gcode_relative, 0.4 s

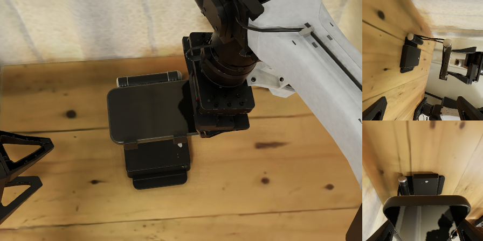R 356 -24 142, -3 23 -97, -100 -7 1, 80. L 289 192 124, 40 -82 -41, 21 -36 91, 94. Camera 55 23 807, 39 -2 -92, -6 -100 0

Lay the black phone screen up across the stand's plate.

T1 G91 G1 X-1.3 Y-1.4 Z-0.9 A0.2 B0.1 C0.1 S39.1
T2 G91 G1 X0.0 Y0.0 Z0.0 A0.0 B0.0 C0.0 S94.5
